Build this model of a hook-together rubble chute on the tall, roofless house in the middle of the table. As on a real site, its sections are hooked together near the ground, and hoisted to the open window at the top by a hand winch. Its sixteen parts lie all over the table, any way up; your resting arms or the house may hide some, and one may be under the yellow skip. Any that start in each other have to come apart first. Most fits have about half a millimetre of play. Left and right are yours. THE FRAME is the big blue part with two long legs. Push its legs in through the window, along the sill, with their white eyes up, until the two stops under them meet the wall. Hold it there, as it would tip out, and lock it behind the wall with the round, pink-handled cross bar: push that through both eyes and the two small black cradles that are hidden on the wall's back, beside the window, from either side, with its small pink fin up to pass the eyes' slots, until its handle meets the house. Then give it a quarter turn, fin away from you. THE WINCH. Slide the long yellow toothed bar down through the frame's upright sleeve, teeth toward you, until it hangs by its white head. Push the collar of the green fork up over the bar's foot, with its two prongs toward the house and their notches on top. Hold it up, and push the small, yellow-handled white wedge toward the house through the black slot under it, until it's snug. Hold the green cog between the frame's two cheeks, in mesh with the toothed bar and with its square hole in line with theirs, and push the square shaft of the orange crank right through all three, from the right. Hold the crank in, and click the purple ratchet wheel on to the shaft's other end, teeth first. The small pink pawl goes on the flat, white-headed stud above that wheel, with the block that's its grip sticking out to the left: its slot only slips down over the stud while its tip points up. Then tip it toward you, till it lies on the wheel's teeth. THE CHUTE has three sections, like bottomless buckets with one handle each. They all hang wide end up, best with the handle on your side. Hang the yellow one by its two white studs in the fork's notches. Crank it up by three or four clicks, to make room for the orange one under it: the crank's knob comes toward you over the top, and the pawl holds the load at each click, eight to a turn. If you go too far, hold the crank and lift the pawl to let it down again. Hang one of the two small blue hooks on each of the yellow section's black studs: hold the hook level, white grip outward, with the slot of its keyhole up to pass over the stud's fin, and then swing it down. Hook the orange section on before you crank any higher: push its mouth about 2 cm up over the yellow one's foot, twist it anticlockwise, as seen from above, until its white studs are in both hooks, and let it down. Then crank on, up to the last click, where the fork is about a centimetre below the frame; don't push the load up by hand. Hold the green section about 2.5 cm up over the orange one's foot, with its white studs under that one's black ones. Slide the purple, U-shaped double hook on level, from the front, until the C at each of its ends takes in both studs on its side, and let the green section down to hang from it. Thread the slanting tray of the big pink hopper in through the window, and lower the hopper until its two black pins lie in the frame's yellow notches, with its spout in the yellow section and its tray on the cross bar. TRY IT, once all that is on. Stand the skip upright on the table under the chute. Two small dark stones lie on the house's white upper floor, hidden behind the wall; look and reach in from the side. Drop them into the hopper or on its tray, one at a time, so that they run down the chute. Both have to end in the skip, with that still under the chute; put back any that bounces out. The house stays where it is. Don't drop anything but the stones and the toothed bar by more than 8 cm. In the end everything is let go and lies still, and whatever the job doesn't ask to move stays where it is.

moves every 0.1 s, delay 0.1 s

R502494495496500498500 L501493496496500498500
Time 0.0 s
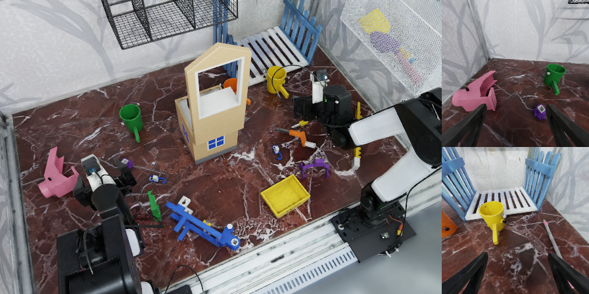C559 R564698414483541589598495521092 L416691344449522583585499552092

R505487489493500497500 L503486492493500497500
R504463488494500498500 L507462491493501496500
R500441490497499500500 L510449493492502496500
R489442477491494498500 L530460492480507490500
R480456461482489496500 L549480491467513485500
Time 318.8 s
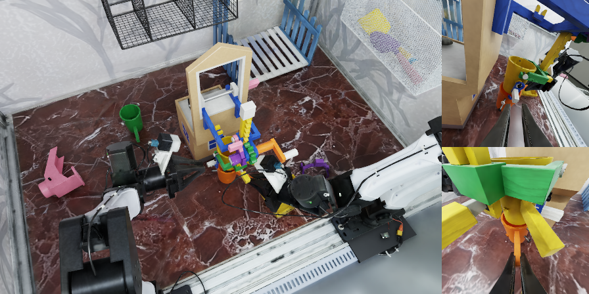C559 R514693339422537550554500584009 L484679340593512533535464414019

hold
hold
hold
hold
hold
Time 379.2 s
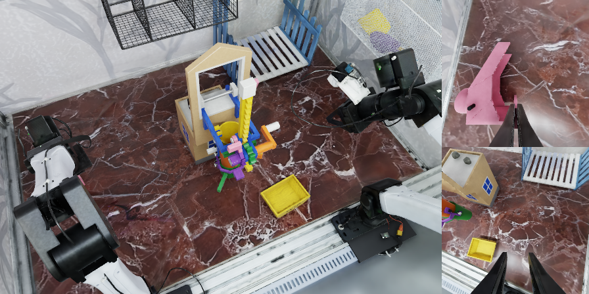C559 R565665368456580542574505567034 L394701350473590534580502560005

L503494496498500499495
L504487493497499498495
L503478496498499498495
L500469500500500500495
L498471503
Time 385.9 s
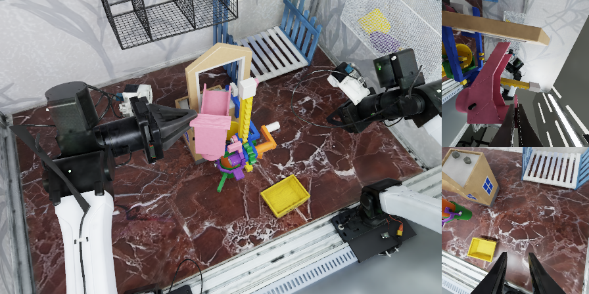C559 R565665368456580542574505567034 L484615331591509540502402518006

hold
hold
L501502499
L501502499
hold
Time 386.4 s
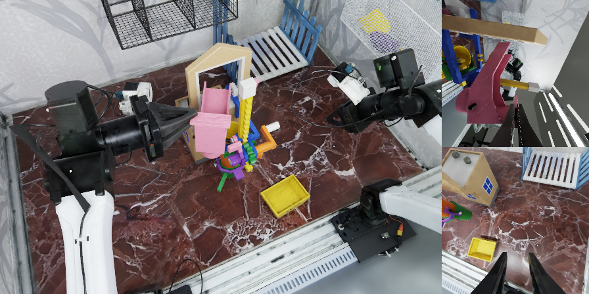C559 R565665368456580542574505567034 L485615332591509540502401517006

hold
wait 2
L500498507502499500495
L500497515504498499495
L500498521505498500495
L500500525504496500495
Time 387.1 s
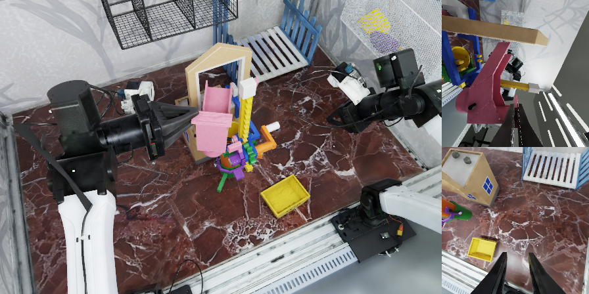C559 R565665368456580542574505567034 L485615333592507539501401516006

L499500528504495500495
L499502530503494500495
L498502533504491500495
L496502536504489501495
L499502530505480500495
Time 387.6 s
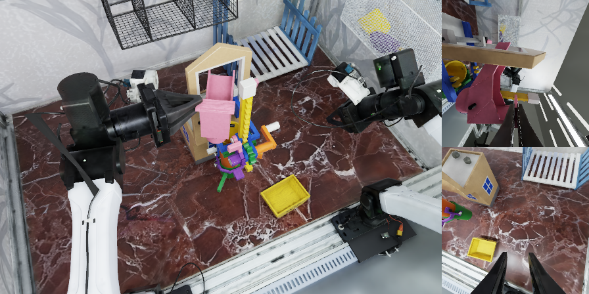C559 R565665368456580542574505567034 L487616341591505541500401512006

L502501524507472500495
L505501517508467500495
L504494513510464500495
L500492513512464501495
L497497514511464501495
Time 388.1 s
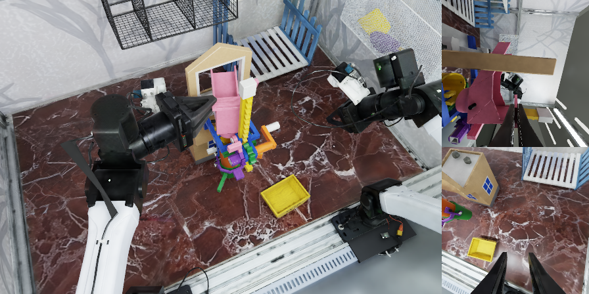C559 R565665368456580542574505567034 L493620343579504561499400507006

L496502512509469501495
L496505510507473501495
L493513509504482501495
L493521509500489502495
L492519509498492502495
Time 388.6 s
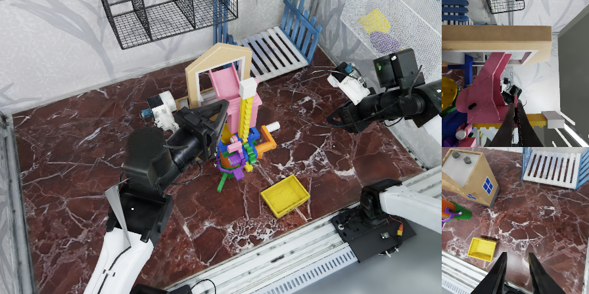C559 R565665368456580542574505567034 L498621341563496577497400497006

L493514509498494503495
L493514510497493503495
L493514510497494503495
L493514510497494503495
L493514510497494503495
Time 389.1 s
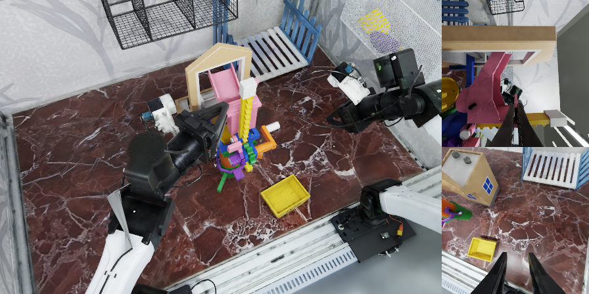C559 R565665368456580542574505567034 L498621341563495578497400496006

L493514509497494503495
L494514508496495503495
L496513507496496503495
L499510504497499502495
L501493497
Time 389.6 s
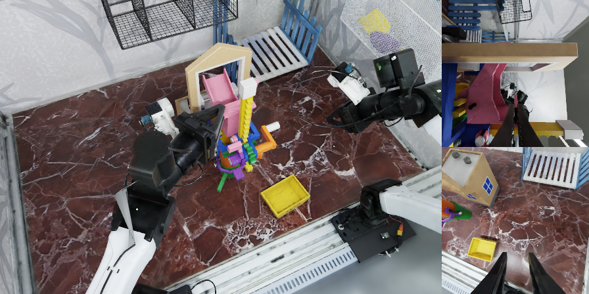C559 R565665368456580542574505567034 L496627344558501581500400500006

L501493497
L502493497
L501493497
L501493497
L501493497
L501493498
L501493498
L500494498
L501494498
L501494498
L501494499
L501494499
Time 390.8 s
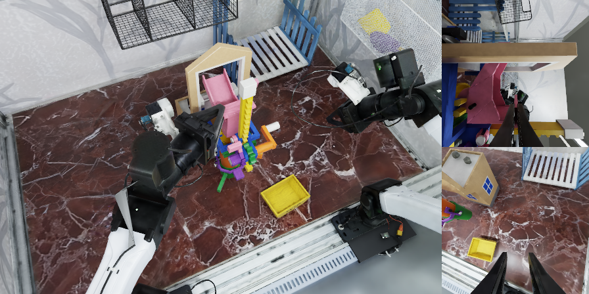C559 R565665368456580542574505567034 L496627344558501581501400500006

L500494498502500499495
L499495498
L498495499
L498496499
L499497500
L498497500
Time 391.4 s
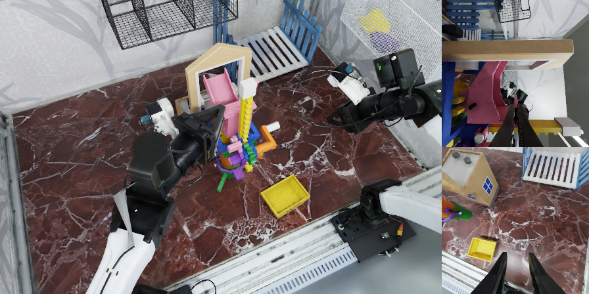C559 R565665368456580542574505567034 L496626343559500581501400500006

L498498501
L498497501
L498498501
L498498501
L498498500
L499498500
L499498500
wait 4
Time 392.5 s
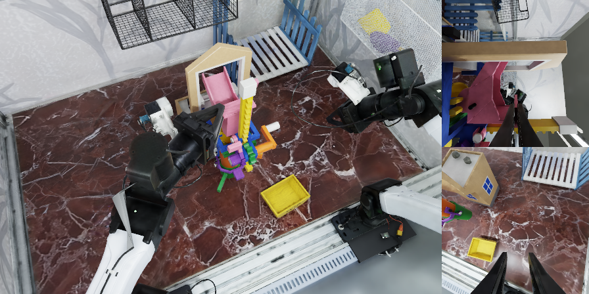C559 R565665368456580542574505567034 L496625343559499581500400498006

hold
L500502501
L500502501
L499503501500499499495
L498503502500498499495
L498505502
L499506501
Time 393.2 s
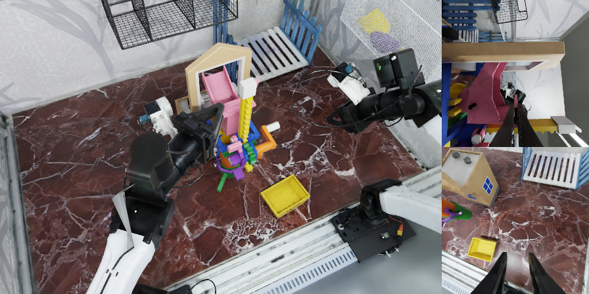C559 R565665368456580542574505567034 L496625343558498581500400497006

L499507501
L499507501
L499506500
L499506500
L499506500
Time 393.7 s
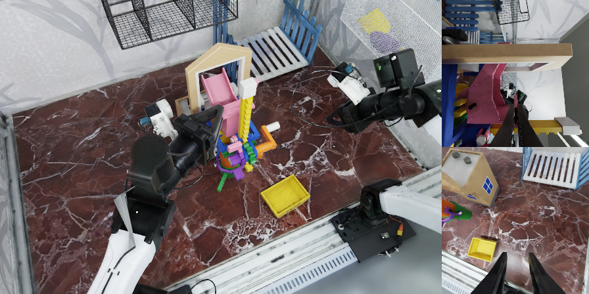C559 R565665368456580542574505567034 L495627344558498582499400498006

L499506500
L499507500
L499508500499500500495
L499507500
L499504500
